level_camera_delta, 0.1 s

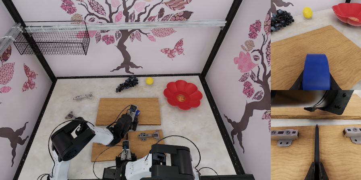R -56 861 289, -3 50 87, 100 0 3, 8. L -12 835 488, 42 41 81, 88 3 -47, 30. Camera 891, -1 77 63, 100 1 0

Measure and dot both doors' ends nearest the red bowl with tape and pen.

R500493500499500501492 L496454493501504499470
